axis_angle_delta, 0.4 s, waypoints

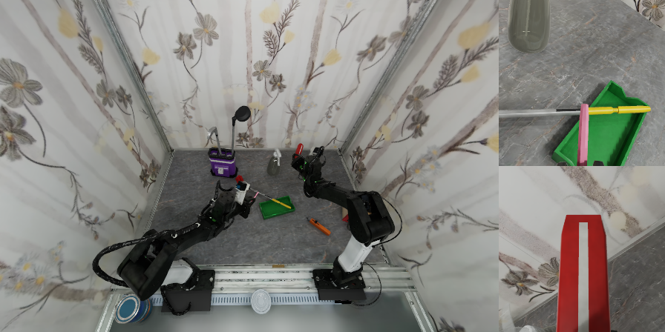R 516 -185 194, 96 11 -27, -9 -76 -64, 27. L 295 50 154, 60 -70 -39, -66 -71 26, 14. Camera -112 73 897, 63 -2 -78, -1 -100 1

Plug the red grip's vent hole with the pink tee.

right position: -4.3 5.2 6.3; rotation: 0.61 -0.66 0.44 17.2; gripper: 0.0
left position: -1.0 -2.3 5.4; rotation: -0.96 -0.14 0.24 16.8; gripper: 0.0
